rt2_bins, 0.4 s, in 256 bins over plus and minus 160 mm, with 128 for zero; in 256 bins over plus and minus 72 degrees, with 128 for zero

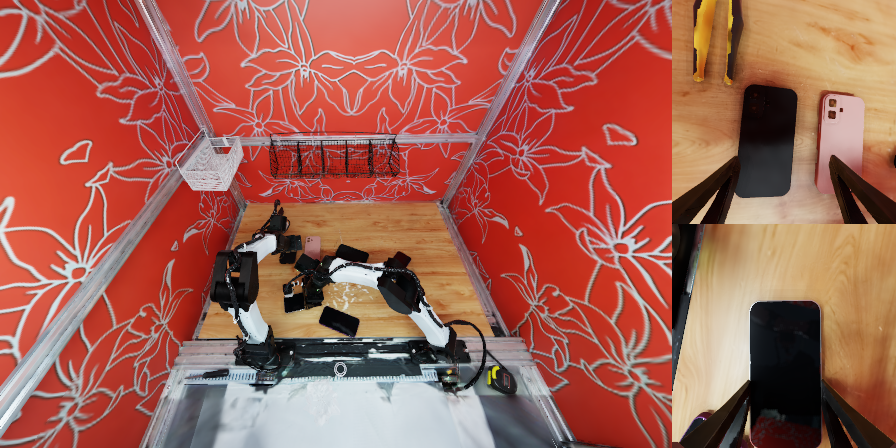R 187 174 20, -15 41 -90, 97 22 -6, 71. L 418 265 56, 46 -10 -88, 9 -98 15, 92. Camera -142 51 867, 65 0 -76, -1 -100 -1

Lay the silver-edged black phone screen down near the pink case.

0 145 67 162 141 153 78 94 103 80 153 83 119 135 1
